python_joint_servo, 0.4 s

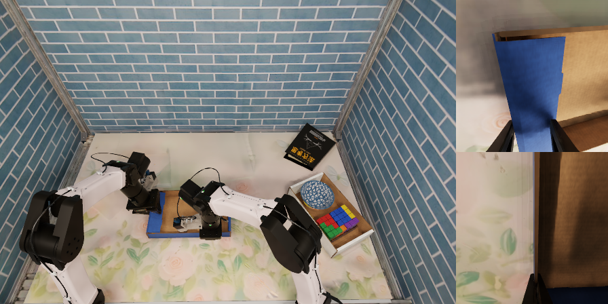R joints 51 113 83 -57 1 -41, 242 -12 43, 3 4 -100, 100 1 3, 2. L joints -13 105 72 -54 14 -13, 319 188 45, -2 -24 -97, -2 -97 24, 38. Camera -119 -62 895, 64 -1 -77, -1 -100 0
right.servo_j([0.882, 1.980, 1.453, -0.994, 0.011, -0.708])
right.gripper.move(0.002)
left.servo_j([-0.234, 1.839, 1.256, -0.946, 0.238, -0.218])
left.gripper.move(0.038)

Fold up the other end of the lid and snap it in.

right.servo_j([0.874, 2.017, 1.415, -1.014, 0.006, -0.715])
right.gripper.move(0.000)
left.servo_j([-0.314, 1.884, 1.276, -0.959, 0.019, -0.331])
left.gripper.move(0.017)
